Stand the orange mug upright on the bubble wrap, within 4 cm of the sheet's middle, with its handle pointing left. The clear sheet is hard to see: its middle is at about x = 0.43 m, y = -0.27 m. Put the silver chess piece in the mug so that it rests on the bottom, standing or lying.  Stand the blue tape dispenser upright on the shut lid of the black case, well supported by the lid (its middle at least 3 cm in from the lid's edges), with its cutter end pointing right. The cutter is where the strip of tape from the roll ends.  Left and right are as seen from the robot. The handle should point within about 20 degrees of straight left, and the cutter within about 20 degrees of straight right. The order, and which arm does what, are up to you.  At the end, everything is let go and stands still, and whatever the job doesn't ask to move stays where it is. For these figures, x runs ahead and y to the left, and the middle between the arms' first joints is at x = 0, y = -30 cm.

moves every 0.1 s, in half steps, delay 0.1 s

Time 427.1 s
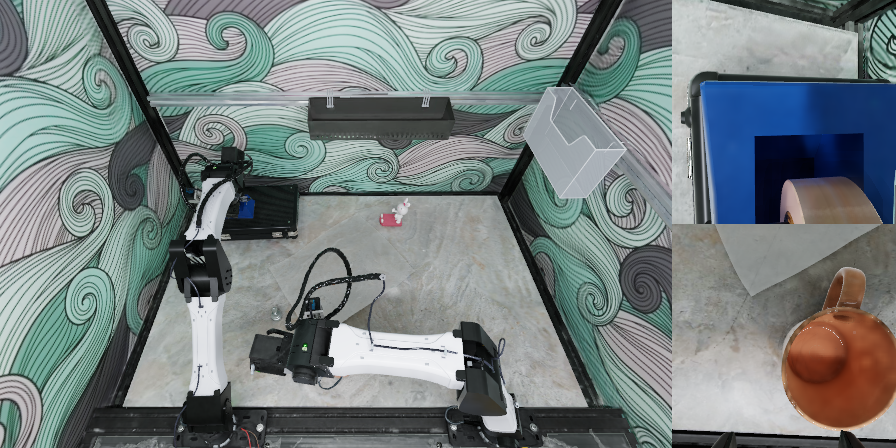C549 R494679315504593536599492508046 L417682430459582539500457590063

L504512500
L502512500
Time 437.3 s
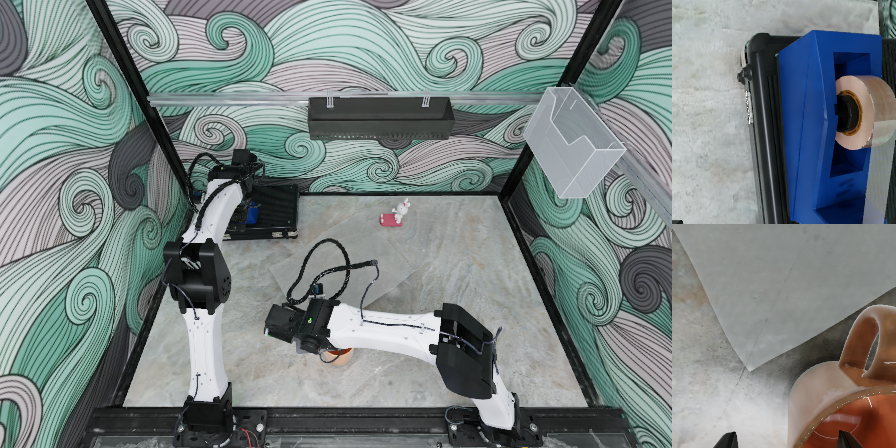C549 R493696332502593536600495507045 L427676417461585536506464593096

R500510502
hold
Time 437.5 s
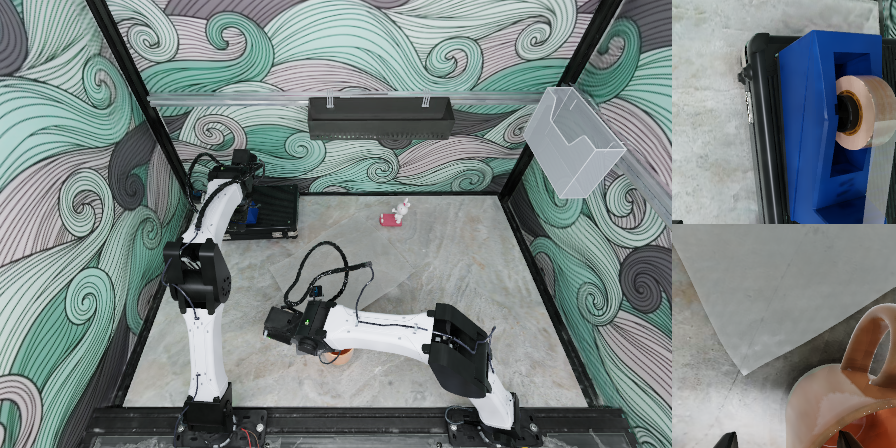C549 R493698332504593536600494507045 L427676417461585536506464593096

hold
hold
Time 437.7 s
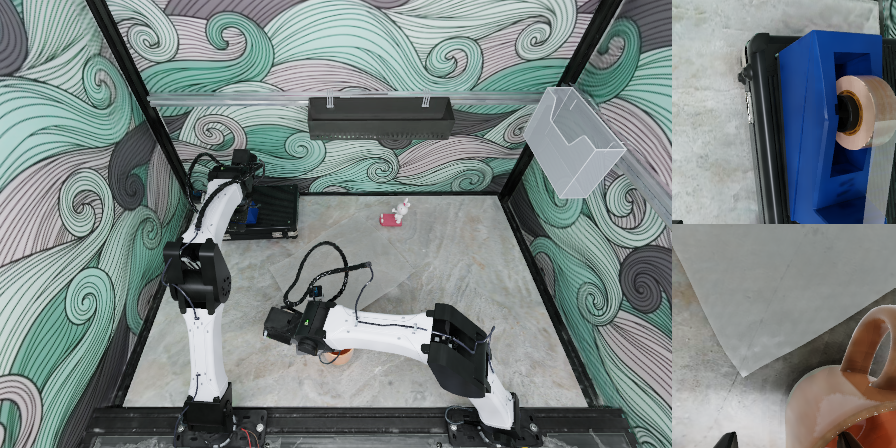C549 R493698332504593536600493507045 L427676417461585536506464593096

hold
R498502500
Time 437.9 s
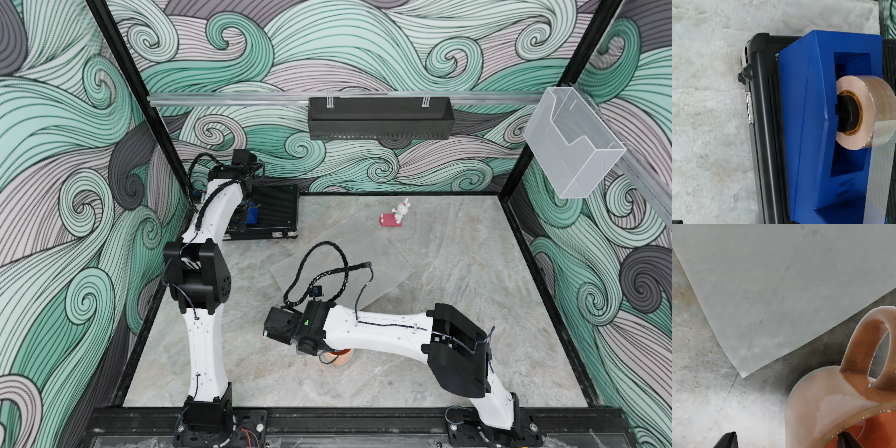C549 R493698332504593537600493506045 L427676417461585536506464593096

R500506498500502498500
R500506498500502498460
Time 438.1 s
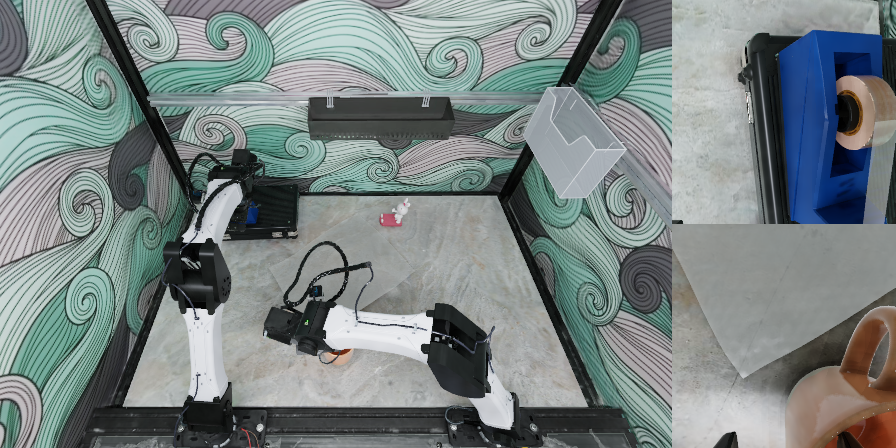C549 R493698332504593537600494506045 L427676417461585536506464593096

R500506498500502498460
R500502498500500500476
